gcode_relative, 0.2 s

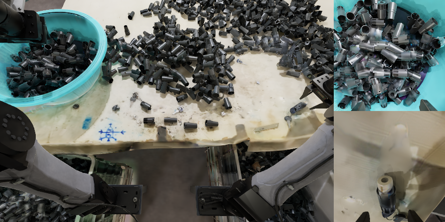R 322 -510 60, -2 2 -100, -91 -43 1, 44. L 423 386 249, 46 21 -86, 14 -98 -17, 59. Camera 52 2 563, 42 1 -91, 1 -100 -1

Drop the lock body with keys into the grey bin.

T1 G91 G1 X-2.0 Y3.3 Z-9.3 A0.3 B0.2 C0.6 S44.4
T2 G91 G1 X0.0 Y0.0 Z0.0 A0.0 B0.0 C0.0 S60.4
